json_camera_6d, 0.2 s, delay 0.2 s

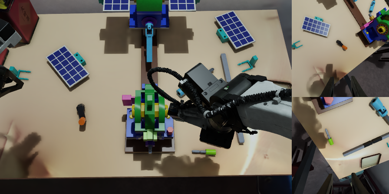R 171 76 694, 15 26 95, 29 -93 21, 30. L -286 -34 619, 38 10 92, 82 44 -38, 28. Camera 856, -1 -41 -91
{"right": {"position": [0.171, 0.076, 0.694], "rotation": [-0.945, -0.246, 0.215, 0.290, -0.933, 0.211], "gripper": 0.030}, "left": {"position": [-0.286, -0.034, 0.619], "rotation": [0.438, -0.895, -0.086, 0.816, 0.436, -0.379], "gripper": 0.028}}

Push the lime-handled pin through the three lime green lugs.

{"right": {"position": [0.184, 0.108, 0.750], "rotation": [-0.992, -0.093, 0.080, 0.116, -0.923, 0.366], "gripper": 0.031}, "left": {"position": [-0.286, -0.034, 0.619], "rotation": [0.438, -0.895, -0.086, 0.816, 0.436, -0.380], "gripper": 0.029}}
